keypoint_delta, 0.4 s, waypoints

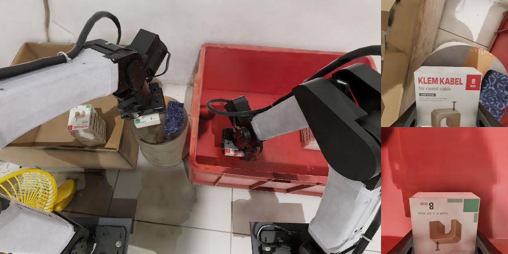R 156 672 253, 1 97 23, 100 1 -9, 65. L -123 492 284, -5 97 24, 97 -1 23, 65. Camera 730, 0 90 43, 100 0 0

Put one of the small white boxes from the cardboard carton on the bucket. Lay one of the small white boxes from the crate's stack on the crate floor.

R497498503512498505490498506 L500500500489499498511499503
